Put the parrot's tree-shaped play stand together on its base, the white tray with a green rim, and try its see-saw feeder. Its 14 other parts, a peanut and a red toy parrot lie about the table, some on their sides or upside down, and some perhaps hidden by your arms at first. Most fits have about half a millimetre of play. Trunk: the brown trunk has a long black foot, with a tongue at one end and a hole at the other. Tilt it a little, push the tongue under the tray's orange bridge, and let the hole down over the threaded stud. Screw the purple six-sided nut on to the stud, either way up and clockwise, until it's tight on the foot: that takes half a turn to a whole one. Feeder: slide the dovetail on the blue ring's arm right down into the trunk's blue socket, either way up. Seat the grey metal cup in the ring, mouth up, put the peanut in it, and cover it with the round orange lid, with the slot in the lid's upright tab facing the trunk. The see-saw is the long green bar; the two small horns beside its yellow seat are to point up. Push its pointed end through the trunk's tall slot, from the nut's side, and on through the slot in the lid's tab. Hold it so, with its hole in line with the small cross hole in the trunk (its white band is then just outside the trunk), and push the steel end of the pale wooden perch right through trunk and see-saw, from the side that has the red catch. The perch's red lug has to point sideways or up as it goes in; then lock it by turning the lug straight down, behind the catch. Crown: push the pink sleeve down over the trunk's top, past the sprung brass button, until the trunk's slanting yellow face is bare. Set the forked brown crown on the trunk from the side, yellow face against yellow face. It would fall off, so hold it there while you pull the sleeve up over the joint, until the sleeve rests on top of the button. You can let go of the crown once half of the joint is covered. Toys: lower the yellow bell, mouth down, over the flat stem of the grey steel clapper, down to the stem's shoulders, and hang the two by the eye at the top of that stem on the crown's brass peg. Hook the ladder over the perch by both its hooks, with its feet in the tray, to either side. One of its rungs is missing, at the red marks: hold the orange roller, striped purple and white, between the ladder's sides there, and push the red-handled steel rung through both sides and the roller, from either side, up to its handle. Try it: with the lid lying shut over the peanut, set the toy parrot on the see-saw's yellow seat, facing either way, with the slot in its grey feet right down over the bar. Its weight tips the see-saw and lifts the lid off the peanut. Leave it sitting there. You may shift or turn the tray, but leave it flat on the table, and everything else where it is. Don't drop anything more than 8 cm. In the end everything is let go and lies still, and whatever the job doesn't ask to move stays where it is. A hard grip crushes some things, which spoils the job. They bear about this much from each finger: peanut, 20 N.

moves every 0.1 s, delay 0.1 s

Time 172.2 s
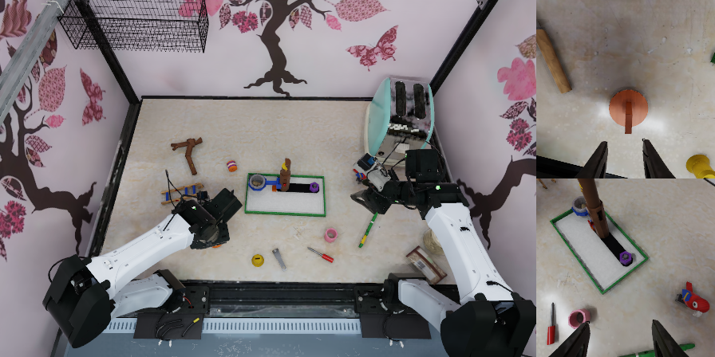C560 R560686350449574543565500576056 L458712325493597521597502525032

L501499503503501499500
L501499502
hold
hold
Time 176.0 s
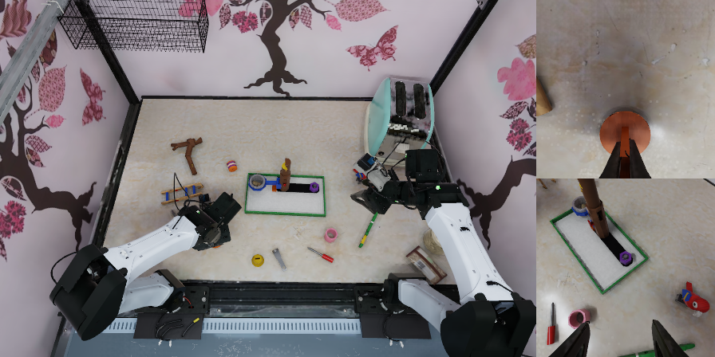C560 R560686350449574543565500576056 L458722328493597524596500526007

L501499501
hold
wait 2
L501495501
L501491502
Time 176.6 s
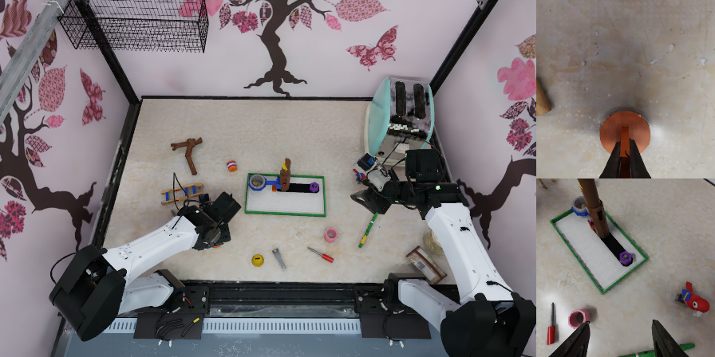C560 R560686350449574543565500576056 L458722328494597524596499526007

L504486506500501500495
L505485508
L510484515499504501495
L513485521498505502495
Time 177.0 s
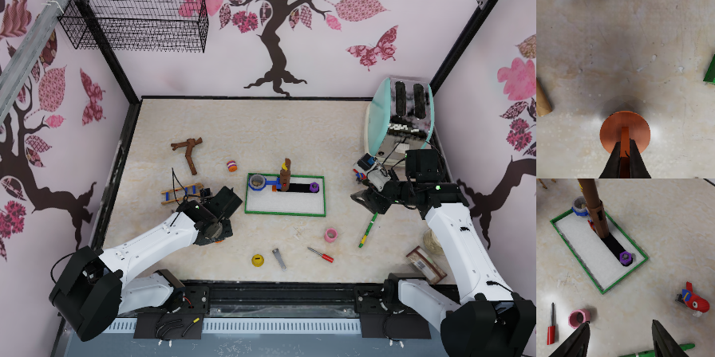C560 R560686350449574543565500576056 L461716331496596526597497526007

L517488527497507502495
L519491530497508501495
L517495527497508501495
L518496527498508501495
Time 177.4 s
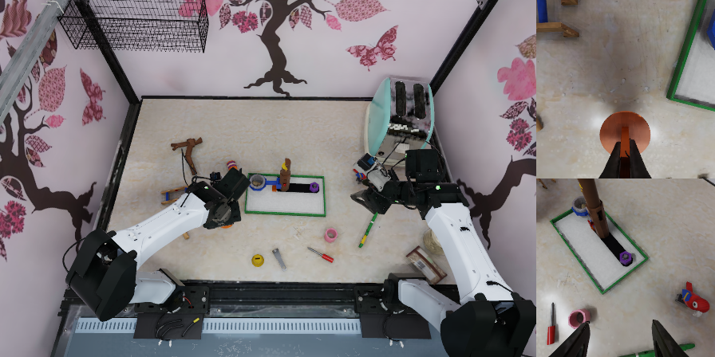C560 R560686350449574543565500576056 L467711341497596526598497520007

L520496529498509501495
L521496531498508501495
L521496533498508500495
L521497532498509501495
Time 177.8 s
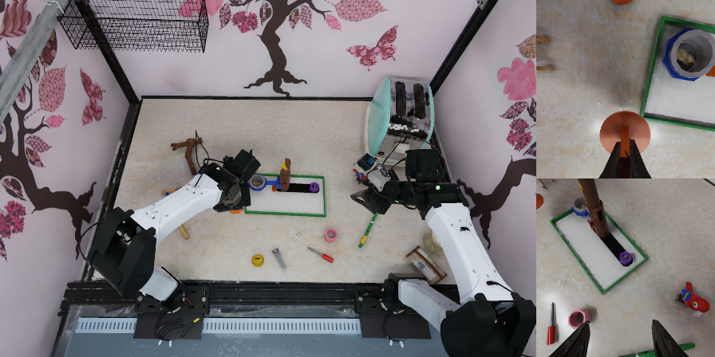C560 R560686350449574543565500576056 L475708352500596527599497513007

L519499529498508501495
L519500529498509501495
L517502527498508501495
L515503524498507501495
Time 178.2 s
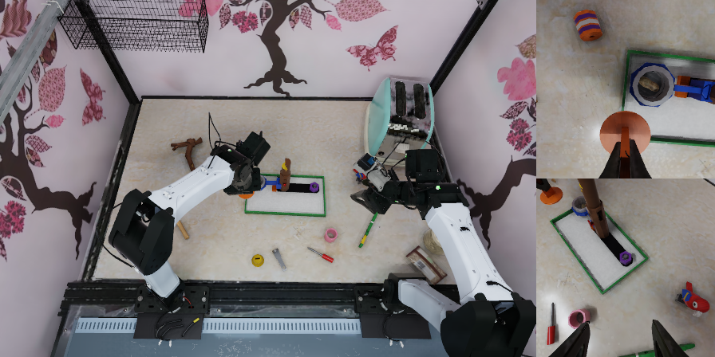C560 R560686350449574543565500576056 L482705363502596527600496505007

L513507519498506501495
L511510515497505501495
L509512513497505501495
L507512511497504501495
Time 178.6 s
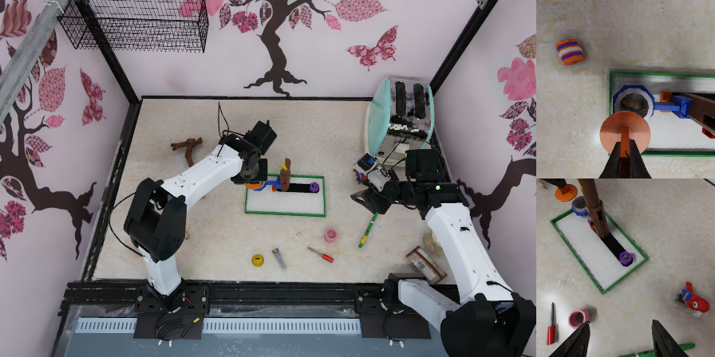C560 R560686350449574543565500576056 L487704370504596527600496499007

L505513508498503501495
L504513506
L504514506
L505514507
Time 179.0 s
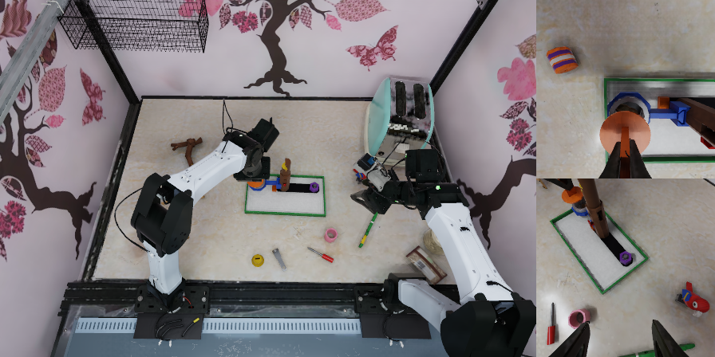C560 R560686350449574543565500576056 L488706372504596526600497496007

L505514508499502500495
L505513508
L505510507
L504508506
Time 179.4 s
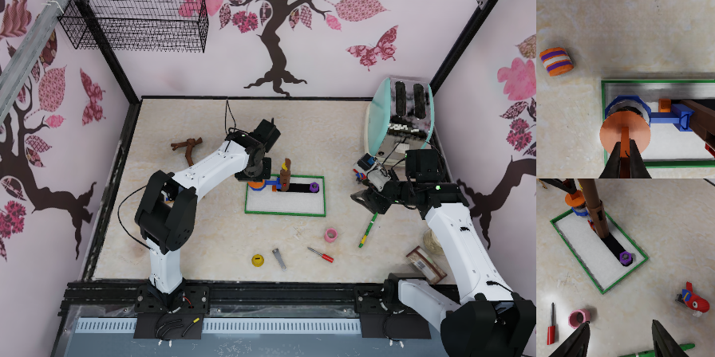C560 R560686350449574543565500576056 L489708372504597525600498495007

L503507505
L503507505
L503507505
L502506504
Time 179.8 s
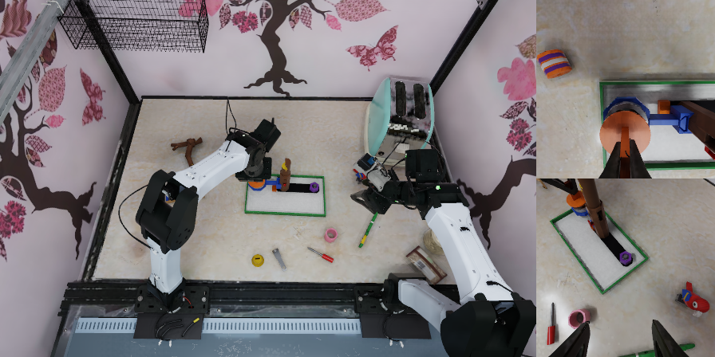C560 R560686350449574543565500576056 L489709373504597525600497495007

L501504503
L501501502
hold
hold
